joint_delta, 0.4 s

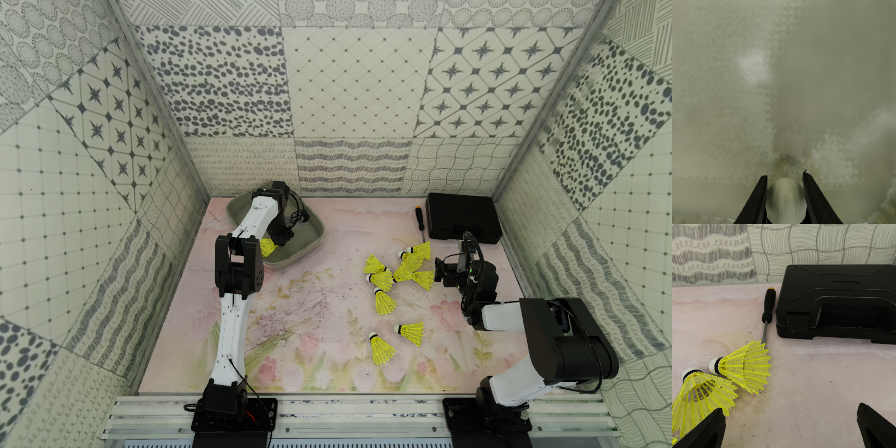R joints 0 91 23 45 -1 1, 396 -301 86, 92 2 -40, 2 -100 -1, 91. L joints -7 143 130 -69 -4 48, 513 254 31, 12 5 -99, -81 -57 -12, 24. Camera -106 62 878, 63 0 -77, 0 -100 0

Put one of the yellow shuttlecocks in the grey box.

L501522520499496506495
